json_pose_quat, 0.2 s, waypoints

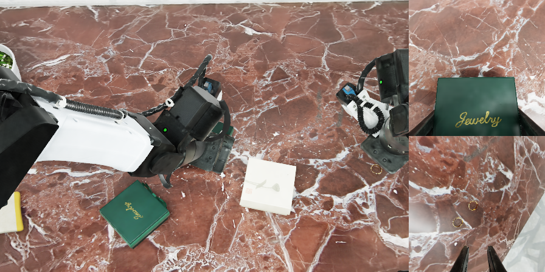R 277 -336 93, 40 -27 -88, 54 -70 46, 24. L 333 -15 30, 59 -28 -76, -43 -90 0, 84. Camera -119 -12 727, 55 0 -83, -1 -100 0
{"right": {"position": [0.277, -0.336, 0.093], "rotation": [0.201, 0.911, 0.329, 0.145], "gripper": 0.024}, "left": {"position": [0.333, -0.015, 0.030], "rotation": [0.077, 0.914, -0.204, 0.341], "gripper": 0.084}}

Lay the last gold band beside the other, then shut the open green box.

{"left": {"position": [0.351, -0.024, 0.021], "rotation": [0.075, 0.918, -0.213, 0.326], "gripper": 0.082}}
